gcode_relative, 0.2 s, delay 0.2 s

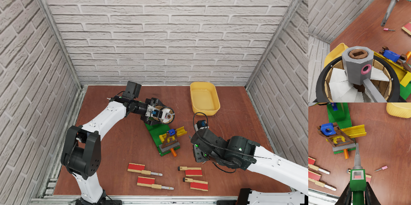R 191 -116 213, 53 15 -83, 22 -97 -4, 22. L 358 29 218, 8 -87 -49, -76 27 -60, 71. Camera -131 70 901, 63 0 -77, 0 -100 0

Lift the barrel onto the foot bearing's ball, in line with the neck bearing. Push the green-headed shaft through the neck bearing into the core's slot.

T1 G91 G1 X0.3 Y6.7 Z0.4 A0.1 B-0.1 C0.9 S0.0
T2 G91 G1 X0.5 Y0.2 Z-1.9 A-0.1 B-0.1 C0.0 S29.4
